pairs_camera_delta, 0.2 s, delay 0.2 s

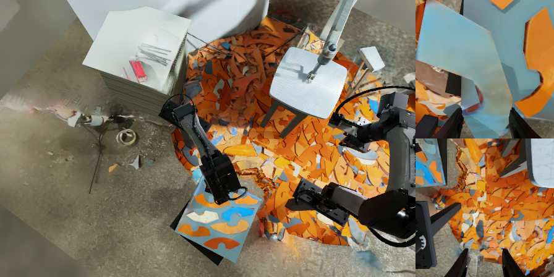R 474 2 890, -16 17 97, 51 -83 23, 38. L 33 226 1267, 3 25 97, -29 93 -23, 54. Camera 1420, 0 -28 -96

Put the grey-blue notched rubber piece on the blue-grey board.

R: position x=+7 y=-6 z=-9 rotation rx=+1.4 ry=-4.2 rz=+0.9 grip=+1 | L: position x=-7 y=+18 z=+0 rotation rx=-1.6 ry=+0.1 rz=+9.4 grip=-41
